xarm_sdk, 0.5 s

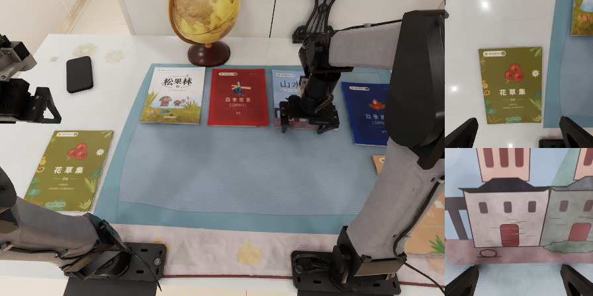R 342 -187 13, -1 0 -100, -3 -100 0, 92. L 233 397 176, 24 -1 -97, 0 -100 1, 92. Camera -45 -5 545, 51 5 -86, 5 -100 -2
right.set_servo_cartesian([342.5, -187.3, 12.5, 179.8, 0.4, -1.6])
right.set_gripper_position(849)
left.set_servo_cartesian([233.1, 396.7, 175.9, 179.2, -14.2, 0.3])
left.set_gripper_position(847)

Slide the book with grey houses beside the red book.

right.set_servo_cartesian([345.9, -190.9, 15.8, 179.9, 0.5, -1.1])
right.set_gripper_position(850)
left.set_servo_cartesian([233.2, 396.5, 175.9, 179.1, -14.2, 0.3])
left.set_gripper_position(850)
